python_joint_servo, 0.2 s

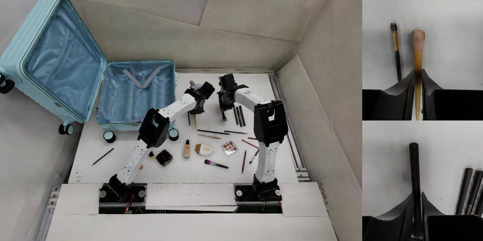R joints 15 120 88 -32 3 9, 451 -193 41, 42 6 -90, 10 -100 -2, 11. L joints -43 144 128 -51 -20 -41, 434 -36 36, 50 2 -87, 5 -100 0, 9. Camera -168 40 965, 51 0 -86, -1 -100 0
right.servo_j([0.254, 2.101, 1.536, -0.565, 0.055, 0.152])
right.gripper.move(0.011)
left.servo_j([-0.743, 2.515, 2.228, -0.895, -0.353, -0.716])
left.gripper.move(0.009)

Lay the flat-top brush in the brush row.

right.servo_j([0.264, 2.128, 1.512, -0.524, 0.074, 0.173])
right.gripper.move(0.000)
left.servo_j([-0.736, 2.548, 2.264, -0.843, -0.412, -0.711])
left.gripper.move(0.000)
